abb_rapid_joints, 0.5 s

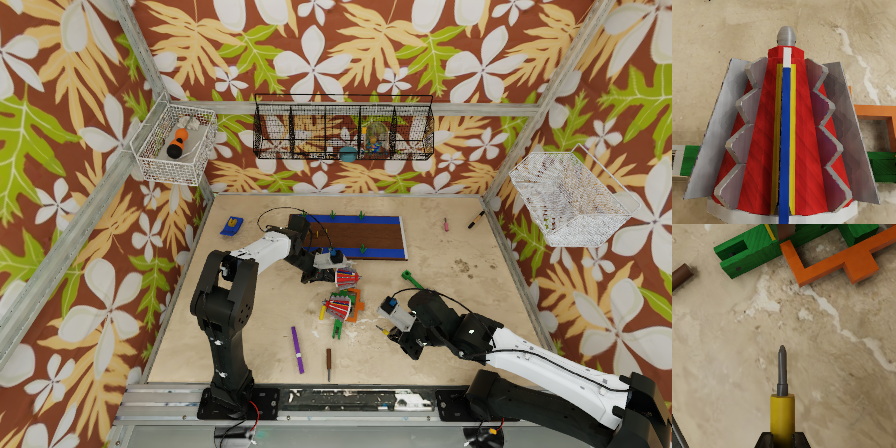R joints 49 55 34 -34 -10 -2, 146 -92 96, 23 52 -82, 83 -55 -12, 10. L joints -18 110 74 -44 45 75, 325 72 78, -10 -71 -69, -99 13 1, 13. Camera -109 64 874, 63 0 -78, 0 -100 1
T_ROB_R: MoveAbsJ [49.0,54.8,33.6,-34.0,-9.5,-2.1], vmax, fine, tool0;
T_ROB_R: g_MoveTo 9.8;
T_ROB_L: MoveAbsJ [-18.1,109.7,74.5,-43.8,45.1,75.0], vmax, fine, tool0;
T_ROB_L: g_MoveTo 13.1;

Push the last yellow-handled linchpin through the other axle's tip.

T_ROB_R: MoveAbsJ [52.6,57.3,33.9,-20.8,-1.7,25.7], vmax, fine, tool0;
T_ROB_R: g_MoveTo 0.0;
T_ROB_L: MoveAbsJ [-19.2,110.0,73.2,-42.3,43.9,75.9], vmax, fine, tool0;
T_ROB_L: g_MoveTo 0.0;
